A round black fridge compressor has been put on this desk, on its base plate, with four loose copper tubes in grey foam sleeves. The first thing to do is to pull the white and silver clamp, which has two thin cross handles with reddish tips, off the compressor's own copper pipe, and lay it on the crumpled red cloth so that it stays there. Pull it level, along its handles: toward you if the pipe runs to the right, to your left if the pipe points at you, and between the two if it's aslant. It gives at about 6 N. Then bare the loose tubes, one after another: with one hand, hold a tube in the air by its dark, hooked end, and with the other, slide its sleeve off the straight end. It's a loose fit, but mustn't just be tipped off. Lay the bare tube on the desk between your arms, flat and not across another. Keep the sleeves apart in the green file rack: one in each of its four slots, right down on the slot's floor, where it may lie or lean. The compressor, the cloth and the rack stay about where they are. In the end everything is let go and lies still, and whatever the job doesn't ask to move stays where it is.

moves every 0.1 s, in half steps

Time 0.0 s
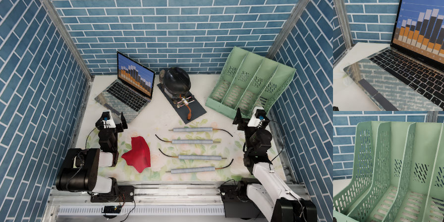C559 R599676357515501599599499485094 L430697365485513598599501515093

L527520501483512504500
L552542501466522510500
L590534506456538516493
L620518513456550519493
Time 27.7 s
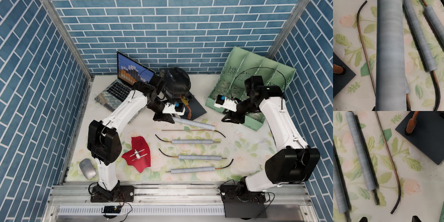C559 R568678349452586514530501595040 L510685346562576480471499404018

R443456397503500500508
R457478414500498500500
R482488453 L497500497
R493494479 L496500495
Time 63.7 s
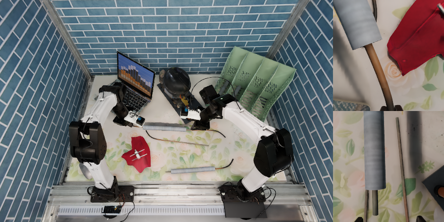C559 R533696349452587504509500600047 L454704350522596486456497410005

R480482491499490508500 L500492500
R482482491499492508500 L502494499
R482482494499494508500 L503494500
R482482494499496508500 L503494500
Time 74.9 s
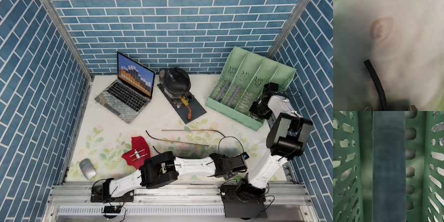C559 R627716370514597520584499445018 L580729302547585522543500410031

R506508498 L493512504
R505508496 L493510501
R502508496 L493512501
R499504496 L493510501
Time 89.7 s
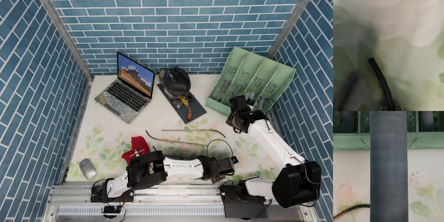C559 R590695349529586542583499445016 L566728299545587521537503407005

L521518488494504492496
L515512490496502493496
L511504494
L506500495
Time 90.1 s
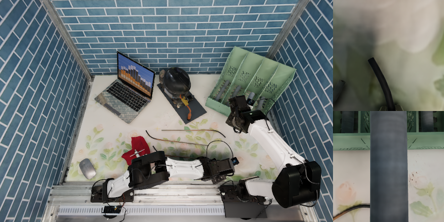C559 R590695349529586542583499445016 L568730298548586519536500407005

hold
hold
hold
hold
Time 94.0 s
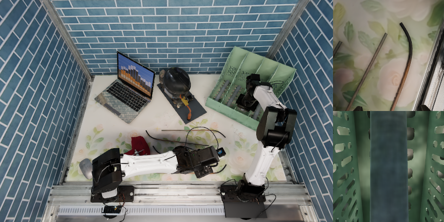C559 R611716381511598516583500445016 L546702299548586518535500406050

R499506496
R499506496
R499506496
R499506496
R499506496
R499506496
R499504496
R499504496
R499504496
R499504496
R499504496
R499504496
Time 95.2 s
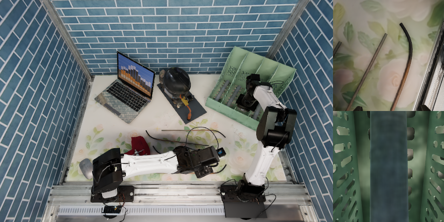C559 R611717381511598516583500445016 L546702300548586518535500406050

R499504496
R499504496
R499504496497500500515
R499504496497500500515
R499504496497500500513
R502490506
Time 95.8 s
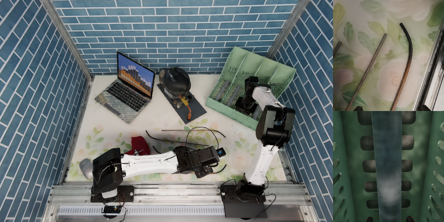C559 R610720378509599509584498445030 L546702300548586518535500406050

R504476517510500497500
R505474519510500497500
R510452531525500487500
R517430543541502477500
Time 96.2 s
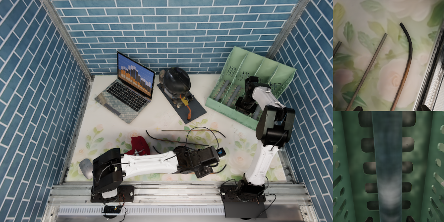C559 R610720379510599512583498445030 L546702300548586518535500406050

R518398537556502464500
R516374531566504458500
R502366509564502458500
R495366494561504460500
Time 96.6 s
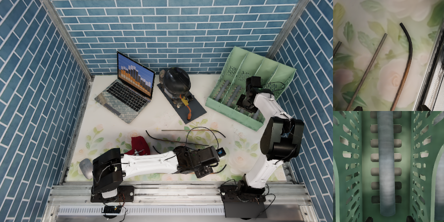C559 R611705378526590536584498446030 L546702300548586518535500406050

R481384456541506471514
R467400423524506482514
R468418430516504492514
R471434441512504495507
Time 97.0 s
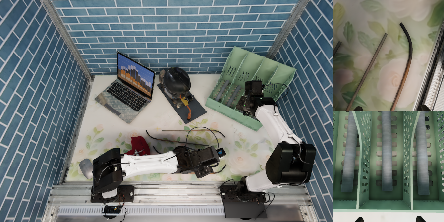C559 R605689368532581549585499447048 L546702300548586518535500406050

R488464466507504496500
R495488481503504497500
R500500490
R502498493
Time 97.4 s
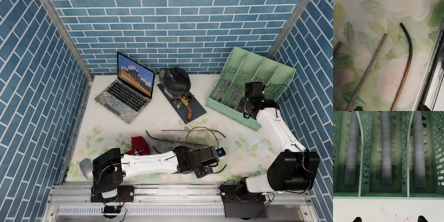C559 R604687365532581549585499447050 L546702300548586518535500406050

R502494496503504497500
R502492499503504497500
R500492500503504497500
R500492500
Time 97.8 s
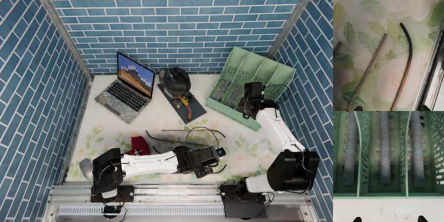C559 R604687365533580549584498445050 L546702300548586518535500406050

R500492500
R502494499
hold
hold
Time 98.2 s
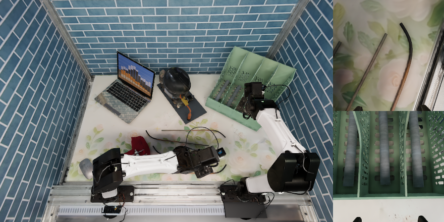C559 R604686365534580550583499445050 L546702300548586518535500406050

hold
hold
hold
hold
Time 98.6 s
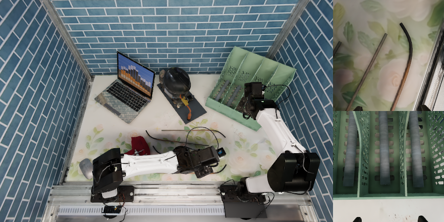C559 R604686365534580550583499445050 L546702300548586518535500406050

hold
hold
hold
hold
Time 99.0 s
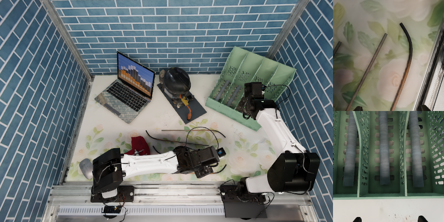C559 R604686365534580550583499445050 L546702300548586518535500406050

hold
hold
hold
hold
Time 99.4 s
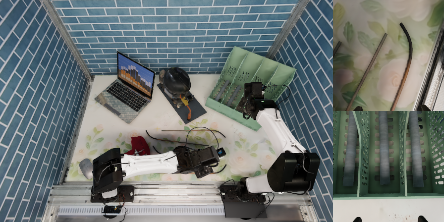C559 R604686365534580550583499445050 L546702300548586518535500406050

done
